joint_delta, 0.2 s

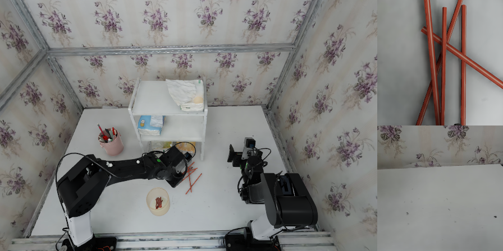R joints -1 89 13 65 0 2, 367 -313 126, 98 -3 -19, -4 -100 -4, 93. L joints -50 110 67 -24 -1 -1, 274 -21 33, 26 -29 -92, -75 -66 -1, 16. Camera -128 -65 875, 64 -1 -77, -2 -100 0

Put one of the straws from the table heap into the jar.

L500499485511501503499
